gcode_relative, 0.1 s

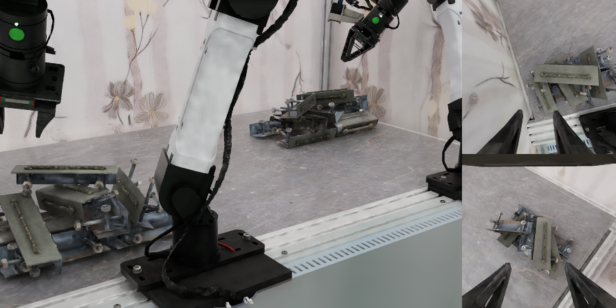R 443 -385 195, 39 45 -80, 64 -76 -12, 83. L 149 488 205, 51 -2 -86, -33 -93 -17, 44. Camera -628 649 401, 80 -51 -30, -54 -84 0

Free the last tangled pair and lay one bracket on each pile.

T1 G91 G1 X0.0 Y0.0 Z0.0 A0.1 B0.1 C0.0 S84.2
T2 G91 G1 X0.0 Y0.0 Z0.0 A0.0 B0.0 C0.0 S45.1
